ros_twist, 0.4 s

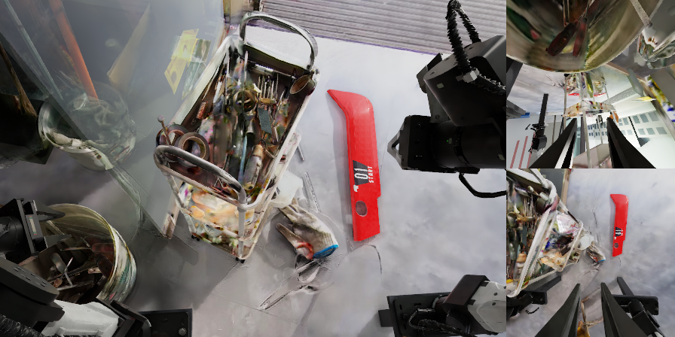R 227 -146 588, 43 13 -89, -4 -99 -17, 27. L 193 431 379, 32 -47 -82, 93 34 17, 40. Camera 0 106 1044, 41 -6 -91, -6 -100 4

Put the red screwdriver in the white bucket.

right_twist: {linear: {x: 0.000, y: 0.000, z: 0.000}, angular: {x: 0.00, y: 0.00, z: 0.00}}
right_gripper: {position: 0.028}
left_twist: {linear: {x: -0.004, y: 0.000, z: 0.010}, angular: {x: 0.00, y: -0.01, z: -0.01}}
left_gripper: {position: 0.040}
